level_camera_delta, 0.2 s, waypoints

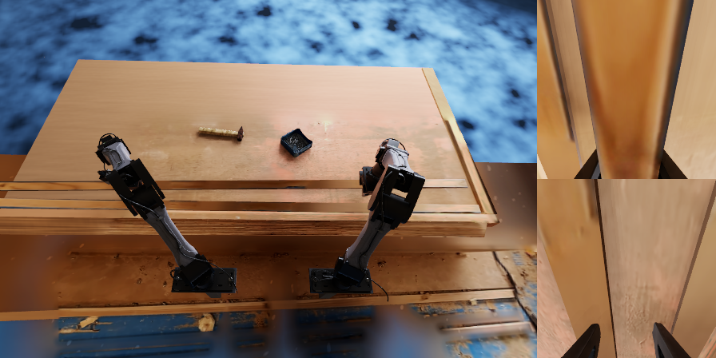R 403 965 524, -7 100 5, 1 5 -100, 46. L -480 972 528, -2 100 0, -3 0 100, 39. Camera 1003, 2 86 50, 100 -3 0

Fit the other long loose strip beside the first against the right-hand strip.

R518519492494502493499 L486488496499504502461
